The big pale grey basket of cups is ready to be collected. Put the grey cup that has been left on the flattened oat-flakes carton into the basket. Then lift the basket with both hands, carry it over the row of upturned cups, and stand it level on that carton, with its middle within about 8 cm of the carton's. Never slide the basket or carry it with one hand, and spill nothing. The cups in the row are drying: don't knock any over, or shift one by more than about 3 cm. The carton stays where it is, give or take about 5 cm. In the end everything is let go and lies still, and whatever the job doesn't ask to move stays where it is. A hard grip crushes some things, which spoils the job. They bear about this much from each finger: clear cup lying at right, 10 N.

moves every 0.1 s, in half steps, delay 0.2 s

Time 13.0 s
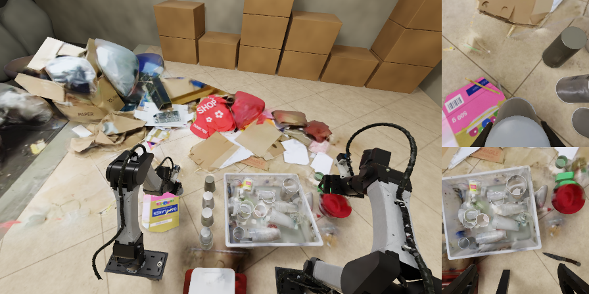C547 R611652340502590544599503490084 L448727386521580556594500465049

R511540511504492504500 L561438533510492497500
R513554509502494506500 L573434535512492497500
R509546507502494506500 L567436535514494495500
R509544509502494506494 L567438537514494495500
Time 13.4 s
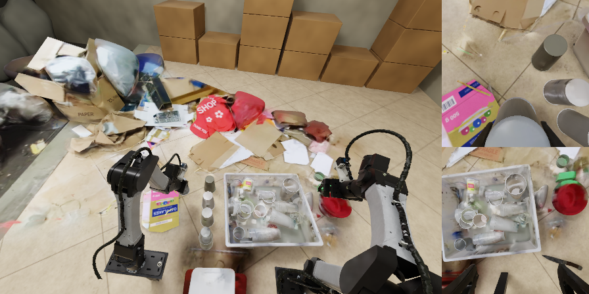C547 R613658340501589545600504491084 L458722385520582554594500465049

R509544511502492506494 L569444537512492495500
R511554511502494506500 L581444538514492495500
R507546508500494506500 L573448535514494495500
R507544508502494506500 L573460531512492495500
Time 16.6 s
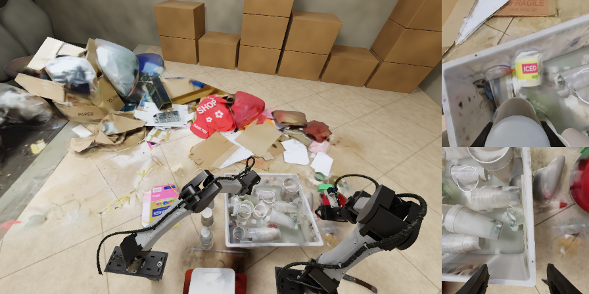C547 R631715343487591540599515499062 L541734391515581557595504470049

R511538511504494506494 L524546522511498491500
R513544511505494508500 L528546526513498487500
R507540508503494508500 L526538524511498489500
R502536506503496508500 L522532520511498489500
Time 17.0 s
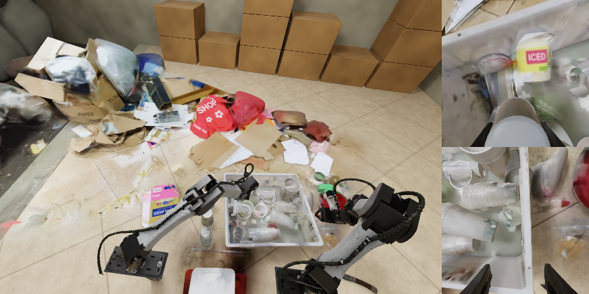C547 R634722343485591540599516499056 L541747390513581557595505471049

R502530506503496508500 L524520522511498489500
R500530506503496508500 L526512524511498489500
R500526504503496508500 L526508524511498489500
R496520502503496508500 L524502522511500489500
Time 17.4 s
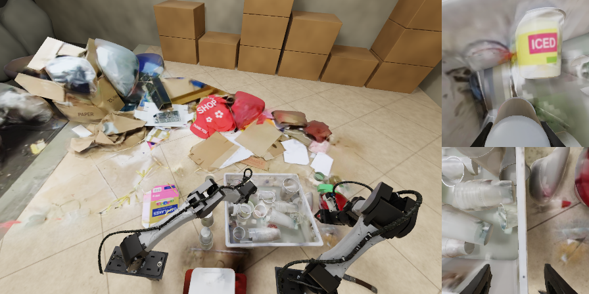C547 R636728344484591539599517500056 L540757390513581557595505471049

R494516500503496508500 L519500519509500491500
R492514501503498508500 L520498521509500491500
R492514501503498508500 L522498520509500491500
R490514501503498508500 L522500520509498491500
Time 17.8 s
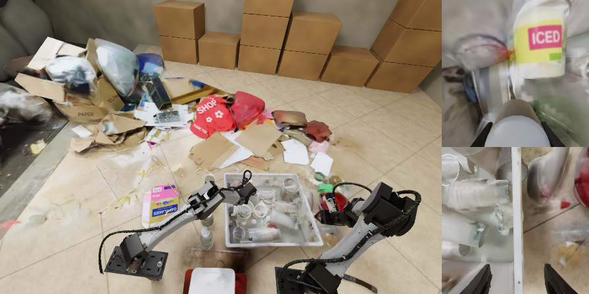C547 R637731345484590540599517501056 L541760390514581557596504471049

R490514501501498510500 L517506517510500493500
R490510501501498510500 L513506513508500493500
R490508499501498510500 L509506509506500496500
R488508497501498510500 L507506508
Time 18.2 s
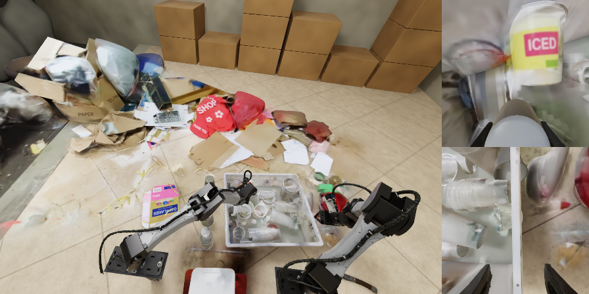C547 R638732345484590540599517501056 L543761392515579559596503471049

R486508495501498510500 L507506508
R484508495501498510500 L507506508
R484508495501498510500 L507506508
R484508495501498510500 L507506508
R484508495501498510500 L505506508
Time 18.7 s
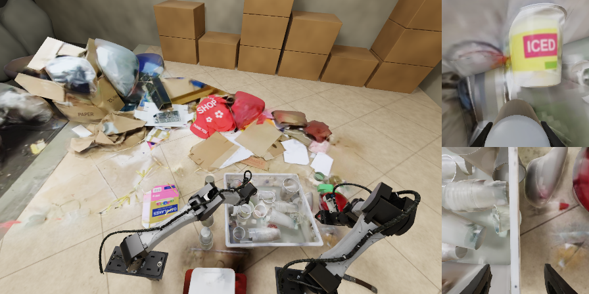C547 R638732345484590540599516501056 L543761392516579559596503471049

R484508495501498510500 L504506506
R486508495499498508500 L504506506
R490504497498498506500 L504506506
R494502496 L504506506
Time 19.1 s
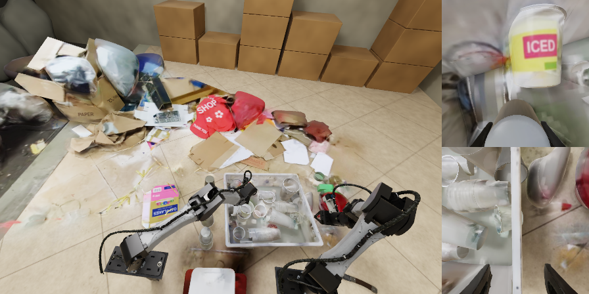C547 R637732345482590541598518502056 L543761392516579559596503471049

R496500498 L504506506
L504506506
L504506506
L502506504
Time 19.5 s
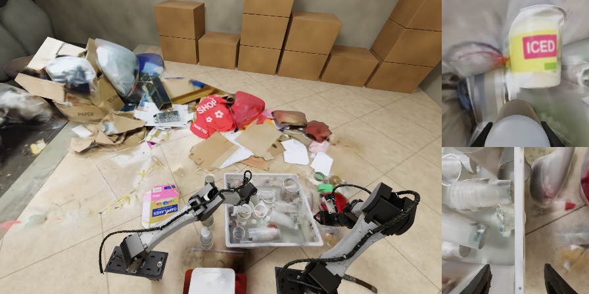C547 R637733345481589541598520503056 L543761392516578560596502471049

L500506500
L498506498
L498506498
L498504498
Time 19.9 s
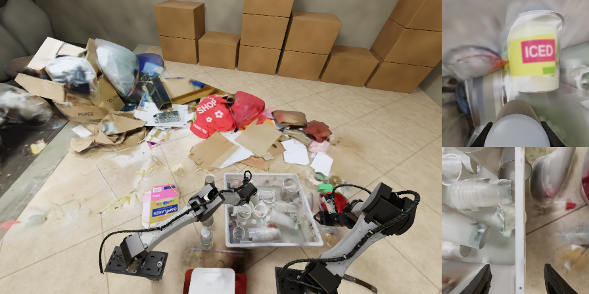C547 R636733345481589540598520503056 L544761393517577561596501472049

L498504498
L498506498
L498506498
L498506498
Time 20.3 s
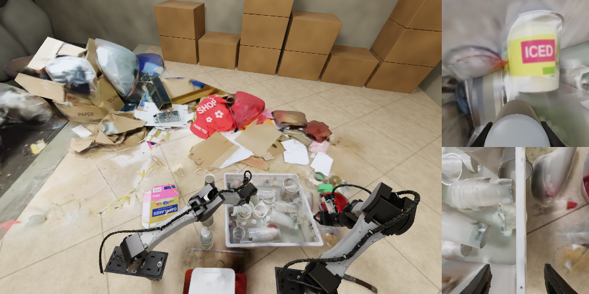C547 R636733345480589540598521503056 L544761393517577561596501472049

L498504498
L498504498
L498506498498500502521
L498504498498500502521
L498502498500500500513
L504488504
L509482507
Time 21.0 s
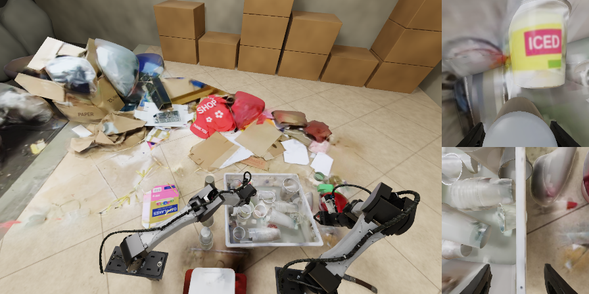C547 R636733345480589540598521503056 L543764392516578560596503472069

L509480507
L509466507
L509452507
L511410507500500496500
L521358516501498492500
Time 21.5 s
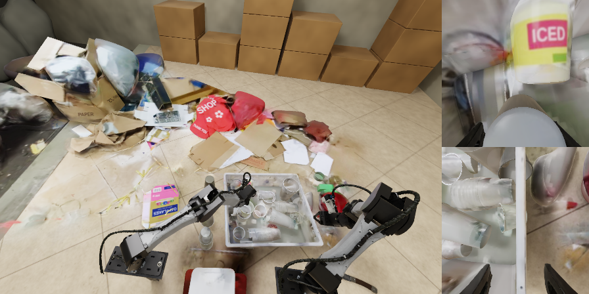C547 R636733345480589540598521503056 L541765391515579559596504471069

L532356522503498488495
L523344518494490480495
L502352504484482479500
L466380480477480482500
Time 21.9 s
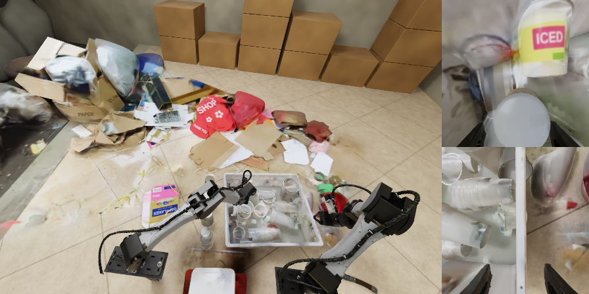C547 R636733345480589540598521503056 L540757391513580558596504472066

L450396474477478482500
L440414474479480482500
L440424476481480481495
L444424476482480479495
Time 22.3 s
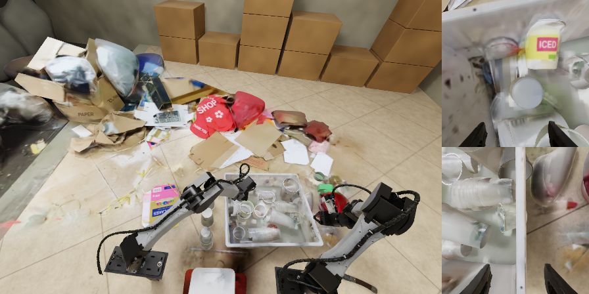C547 R636733345480589540598521503056 L534745385512586550598498480065

L452420478486480477494
L479422494494486476500
L488424499496488476494
L490430501496488478500
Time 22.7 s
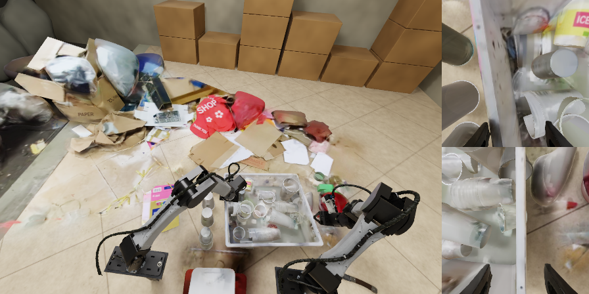C547 R636733345480589540598521503056 L521742377509591540599495489058

L480434496494488480500
L484434499497488482500
L490436503499490482500
L496440506499492484500
